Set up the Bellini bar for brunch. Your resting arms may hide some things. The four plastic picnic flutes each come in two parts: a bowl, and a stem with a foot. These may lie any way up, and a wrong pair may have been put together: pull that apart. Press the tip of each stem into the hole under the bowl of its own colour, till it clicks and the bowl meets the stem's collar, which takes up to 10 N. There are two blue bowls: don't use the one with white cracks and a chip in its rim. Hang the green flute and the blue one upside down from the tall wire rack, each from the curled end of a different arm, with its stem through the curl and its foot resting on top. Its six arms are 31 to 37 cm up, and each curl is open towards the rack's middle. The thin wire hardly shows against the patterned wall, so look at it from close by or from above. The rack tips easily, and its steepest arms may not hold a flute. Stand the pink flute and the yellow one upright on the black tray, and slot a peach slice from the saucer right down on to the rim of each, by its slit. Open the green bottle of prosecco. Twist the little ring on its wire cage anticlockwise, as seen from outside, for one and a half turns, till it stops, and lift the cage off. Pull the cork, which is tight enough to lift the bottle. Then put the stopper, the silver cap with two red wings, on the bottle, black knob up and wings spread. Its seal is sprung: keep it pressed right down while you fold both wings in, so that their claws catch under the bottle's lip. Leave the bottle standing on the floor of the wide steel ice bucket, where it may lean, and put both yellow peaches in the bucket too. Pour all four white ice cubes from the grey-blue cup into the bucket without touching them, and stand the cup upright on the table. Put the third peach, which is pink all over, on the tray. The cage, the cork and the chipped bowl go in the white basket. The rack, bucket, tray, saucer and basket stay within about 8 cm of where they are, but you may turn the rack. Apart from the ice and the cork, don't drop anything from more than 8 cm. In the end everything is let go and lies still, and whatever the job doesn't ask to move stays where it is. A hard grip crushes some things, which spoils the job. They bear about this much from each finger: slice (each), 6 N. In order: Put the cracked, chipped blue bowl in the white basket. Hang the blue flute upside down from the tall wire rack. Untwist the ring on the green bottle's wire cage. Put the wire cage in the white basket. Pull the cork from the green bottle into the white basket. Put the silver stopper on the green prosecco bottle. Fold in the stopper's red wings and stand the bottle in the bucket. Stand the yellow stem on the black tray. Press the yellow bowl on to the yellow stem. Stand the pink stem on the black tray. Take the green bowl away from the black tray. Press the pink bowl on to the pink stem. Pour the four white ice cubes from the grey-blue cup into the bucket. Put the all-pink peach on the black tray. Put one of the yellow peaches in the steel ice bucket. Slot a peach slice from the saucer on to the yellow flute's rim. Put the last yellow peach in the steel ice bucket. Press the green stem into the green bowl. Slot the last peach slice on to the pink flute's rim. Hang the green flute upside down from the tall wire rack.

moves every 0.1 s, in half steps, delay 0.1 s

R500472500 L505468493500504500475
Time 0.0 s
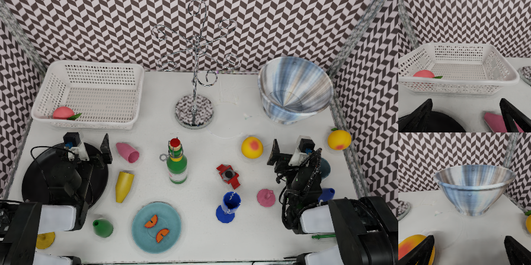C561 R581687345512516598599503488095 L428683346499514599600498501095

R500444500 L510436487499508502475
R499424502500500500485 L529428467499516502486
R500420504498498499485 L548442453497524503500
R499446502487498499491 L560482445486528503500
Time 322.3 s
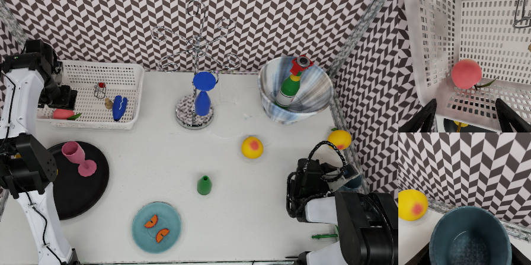C561 R624699318592526531533495406078 L396685373480596518598519505083

R502524486505500504490
R502522486507500505490
R501518483505500504490
R502512484505500504490
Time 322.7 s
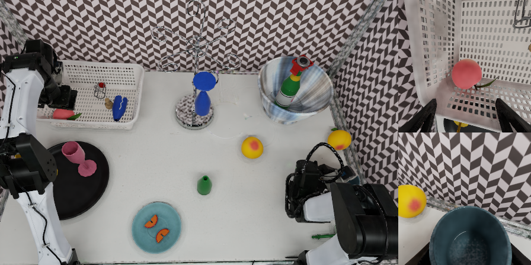C561 R624701318592526531533496406078 L396685373480596518598519505083

R502510486
R502512484
R501512483
R501512483
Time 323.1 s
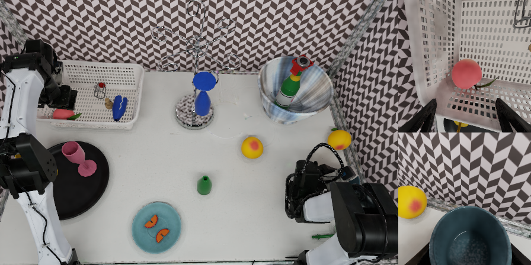C561 R624700318592526531533497406078 L396685373480596518598519505083

R501512483
R501512483
R501512483
R501512483
R501512483
R502510486
R501506492
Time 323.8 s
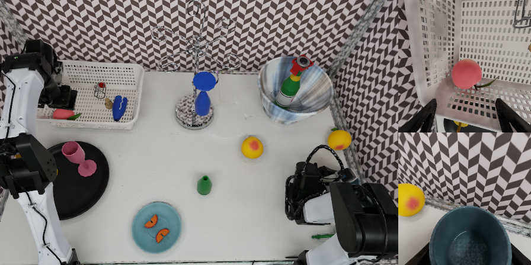C561 R624702316591527531533497406078 L396685373480596518598519505083

hold
hold
hold
R501500498502500501518
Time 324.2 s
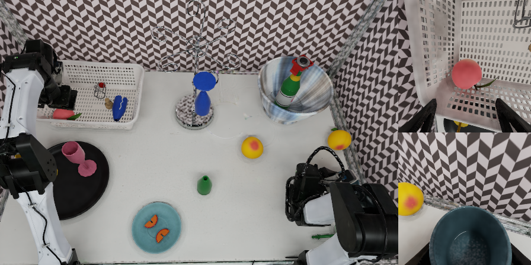C561 R624702316591527531533498406078 L396685373480596518598519505083

R501500498502500501518
R502500501500500500516
R501502498
R500504496
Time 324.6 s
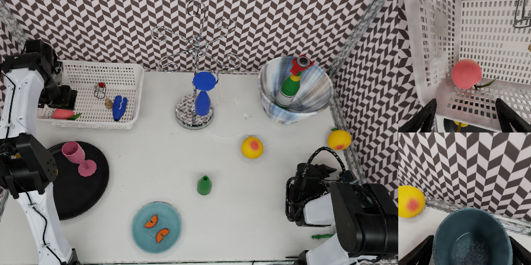C561 R624701316591526532533501406094 L396685373480596518598519505083

R500506496
R487496490
R471486486
R459474479494500500500
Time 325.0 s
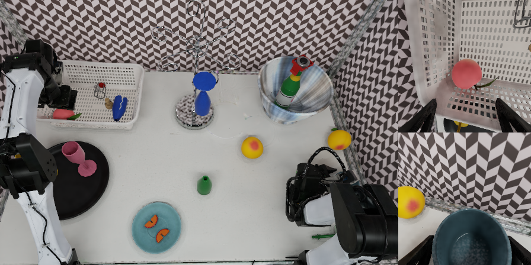C561 R623700316591526532533502406094 L396685373480596518598519505083

R452472476492500499500
R452470469486504498500 L498518504
R453470463484506498500 L495534507
R471460481477504503500 L494546508
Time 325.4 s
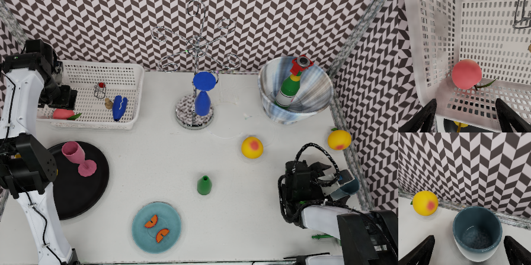C561 R614693317590526536535508407094 L396686373480596518598520506083

R489452495470500509500 L494548508
R501448507469498513500 L494542510
R502464531469490517500 L492542510
R499486549466484518500 L491546507
